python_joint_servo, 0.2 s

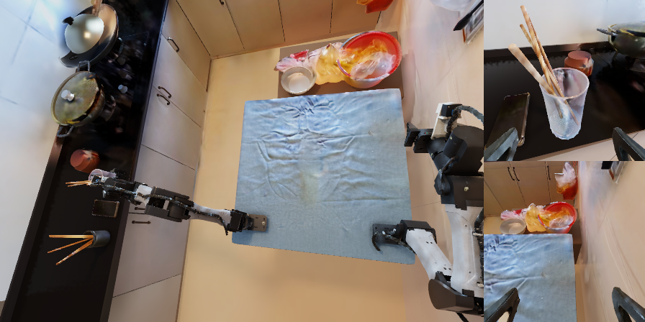R joints 0 56 62 -37 0 0, 318 -311 307, 86 0 -51, 0 -100 0, 92. L joints 78 119 87 21 0 0, 127 923 227, 20 96 -20, 98 -20 0, 93. Camera 2 4 1060, 25 30 -92, 8 -95 -29
right.servo_j([-0.008, 0.978, 1.086, -0.645, -0.007, -0.007])
right.gripper.move(0.092)
left.servo_j([1.367, 2.085, 1.521, 0.358, 0.000, 0.001])
left.gripper.move(0.093)

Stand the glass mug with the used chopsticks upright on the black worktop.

finish()
